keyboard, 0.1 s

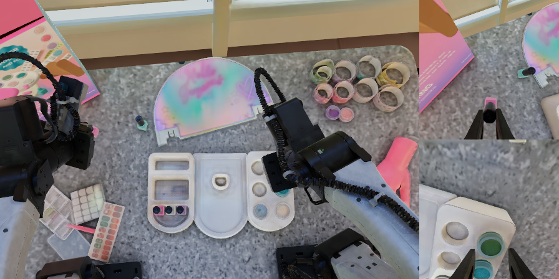R 144 749 140, -4 99 15, 95 -1 30, 37. L -233 698 205, 15 81 57, 96 1 -27, 14. Camera 815, 0 97 25, 100 0 0

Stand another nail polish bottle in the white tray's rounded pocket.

R> d3 r3 w2 x1 L> d13 r6 s4 q1 x6
